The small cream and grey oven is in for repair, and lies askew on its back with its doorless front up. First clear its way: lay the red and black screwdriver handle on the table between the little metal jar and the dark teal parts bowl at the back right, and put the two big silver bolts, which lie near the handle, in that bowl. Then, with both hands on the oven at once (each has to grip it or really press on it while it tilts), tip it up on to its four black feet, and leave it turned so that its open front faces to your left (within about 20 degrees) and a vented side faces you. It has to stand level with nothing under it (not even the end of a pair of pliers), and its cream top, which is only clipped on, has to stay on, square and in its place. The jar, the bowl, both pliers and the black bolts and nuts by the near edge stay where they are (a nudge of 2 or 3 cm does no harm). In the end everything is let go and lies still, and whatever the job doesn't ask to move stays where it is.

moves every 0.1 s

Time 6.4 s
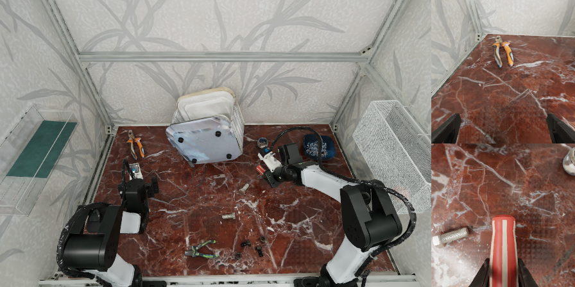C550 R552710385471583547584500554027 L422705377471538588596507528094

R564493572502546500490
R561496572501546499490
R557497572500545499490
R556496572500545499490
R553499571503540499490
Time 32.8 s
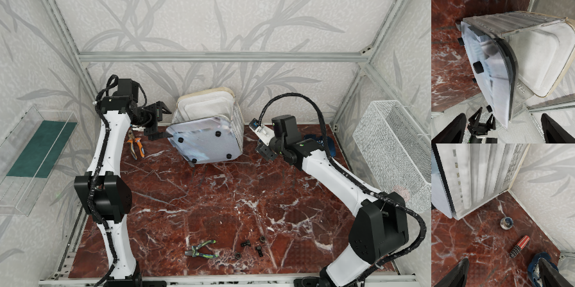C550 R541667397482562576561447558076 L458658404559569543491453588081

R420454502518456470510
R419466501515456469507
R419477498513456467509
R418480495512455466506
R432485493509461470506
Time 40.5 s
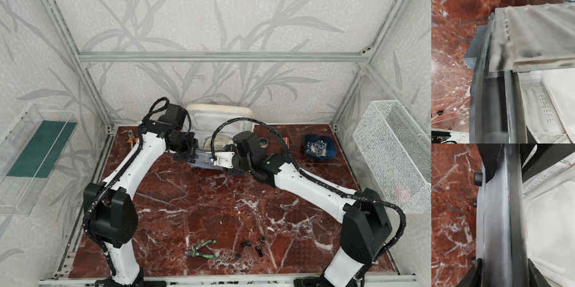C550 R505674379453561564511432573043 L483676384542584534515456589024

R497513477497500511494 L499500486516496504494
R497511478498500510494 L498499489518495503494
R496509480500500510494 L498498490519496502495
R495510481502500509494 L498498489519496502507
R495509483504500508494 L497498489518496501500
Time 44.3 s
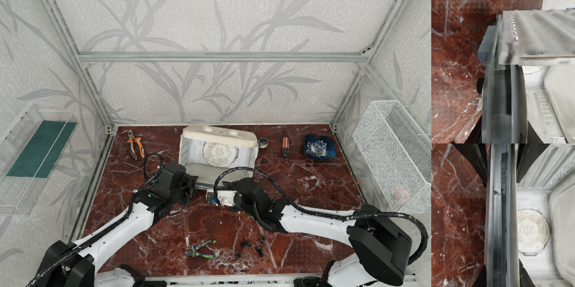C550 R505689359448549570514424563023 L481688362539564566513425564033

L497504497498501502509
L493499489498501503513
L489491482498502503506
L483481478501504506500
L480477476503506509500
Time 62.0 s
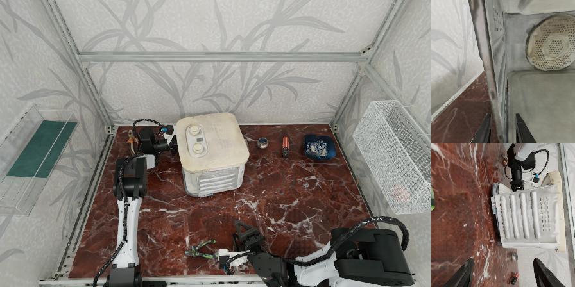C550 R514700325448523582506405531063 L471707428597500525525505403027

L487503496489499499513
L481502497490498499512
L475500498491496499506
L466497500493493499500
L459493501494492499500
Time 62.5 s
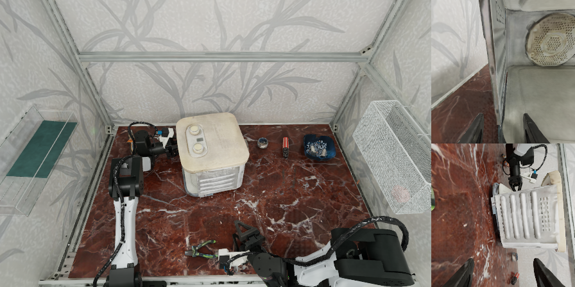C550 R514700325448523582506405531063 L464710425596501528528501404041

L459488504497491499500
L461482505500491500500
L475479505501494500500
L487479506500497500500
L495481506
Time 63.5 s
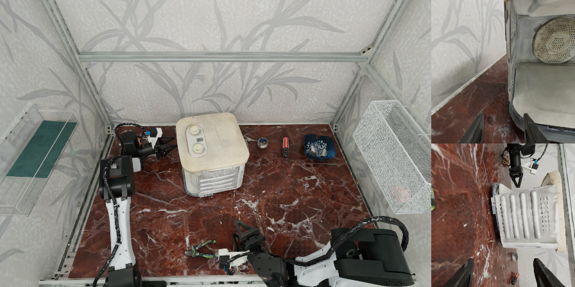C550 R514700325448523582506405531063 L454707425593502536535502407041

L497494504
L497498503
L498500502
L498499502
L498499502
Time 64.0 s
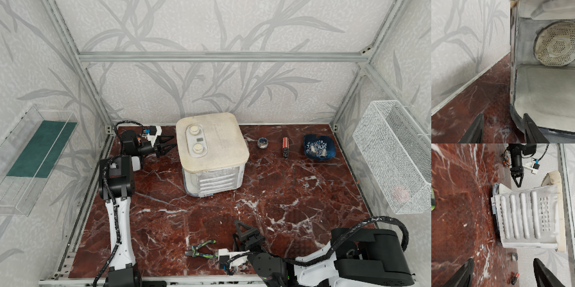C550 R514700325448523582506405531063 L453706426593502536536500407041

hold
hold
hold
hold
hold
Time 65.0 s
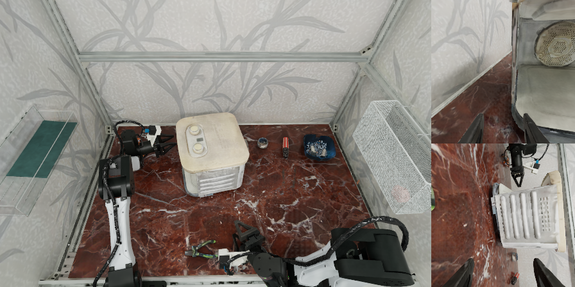C550 R514700325448523582506405531063 L453705426593502536536500407041

hold
hold
hold
hold
hold
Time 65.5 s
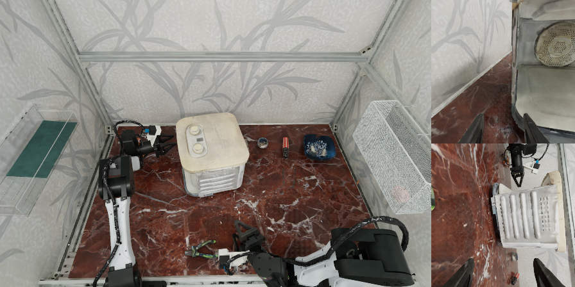C550 R514700325448523582506405531063 L453705426593502536536500407041

done
